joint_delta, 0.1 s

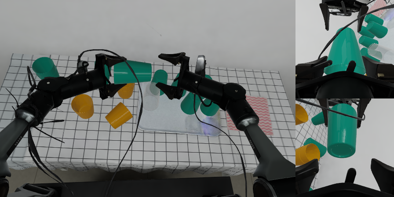R joints 11 86 -65 88 49 6, 379 -61 305, 47 85 -24, 42 3 91, 99. L joints -18 82 -60 -89 40 -15, 370 67 300, 56 -78 -27, -48 -4 -88, 78. Camera 5 10 838, 45 -5 -89, 4 -100 8

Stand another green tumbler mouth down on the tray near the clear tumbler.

R499501500501508499500 L499500497499501503459
